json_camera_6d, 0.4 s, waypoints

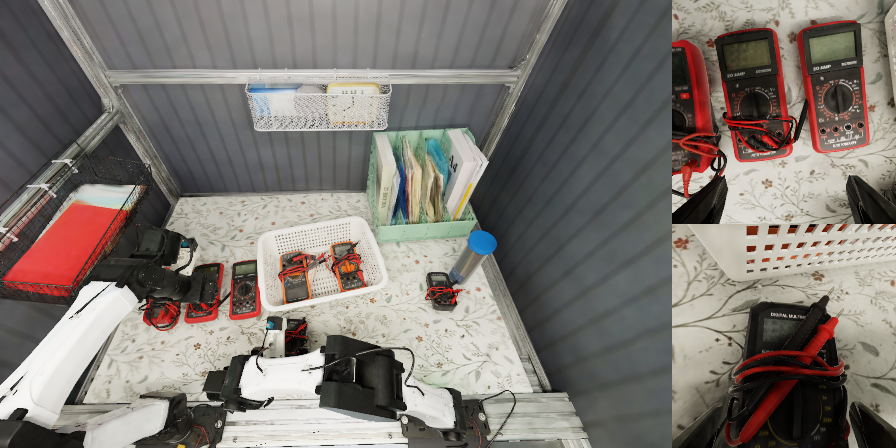R -122 334 728, 22 -1 97, 97 -8 -22, 86. L -352 171 701, 0 35 94, 100 -2 1, 85. Camera 798, 0 -63 -77
{"right": {"position": [-0.122, 0.334, 0.728], "rotation": [-0.079, -0.997, 0.013, 0.972, -0.080, -0.223], "gripper": 0.086}, "left": {"position": [-0.352, 0.171, 0.701], "rotation": [-0.021, -0.937, 0.348, 1.000, -0.020, 0.007], "gripper": 0.085}}

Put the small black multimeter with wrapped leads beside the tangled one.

{"right": {"position": [-0.121, 0.334, 0.728], "rotation": [-0.082, -0.997, 0.011, 0.971, -0.082, -0.225], "gripper": 0.029}, "left": {"position": [-0.352, 0.171, 0.701], "rotation": [-0.022, -0.938, 0.347, 1.000, -0.020, 0.007], "gripper": 0.085}}
